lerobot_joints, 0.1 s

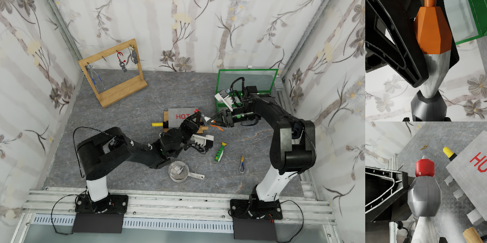R joints 5 102 71 -56 -69 -40, 307 -119 176, -7 93 -36, 70 -21 -68, 24. L joints -59 105 44 63 -28 105, 320 -62 190, 86 -51 0, 13 22 -97, 28. Camera -149 -6 903, 53 0 -85, 3 -100 1
{"right_j1.pos": 5.2, "right_j2.pos": 101.6, "right_j3.pos": 71.3, "right_j4.pos": -56.0, "right_j5.pos": -69.0, "right_j6.pos": -40.0, "right_grip.pos": 25, "left_j1.pos": -58.9, "left_j2.pos": 105.1, "left_j3.pos": 43.6, "left_j4.pos": 63.0, "left_j5.pos": -28.2, "left_j6.pos": 104.5, "left_grip.pos": 30}

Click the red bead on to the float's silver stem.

{"right_j1.pos": 5.3, "right_j2.pos": 101.7, "right_j3.pos": 71.5, "right_j4.pos": -58.3, "right_j5.pos": -69.0, "right_j6.pos": -41.1, "right_grip.pos": 0, "left_j1.pos": -58.7, "left_j2.pos": 104.5, "left_j3.pos": 43.0, "left_j4.pos": 62.9, "left_j5.pos": -29.6, "left_j6.pos": 104.5, "left_grip.pos": 29}
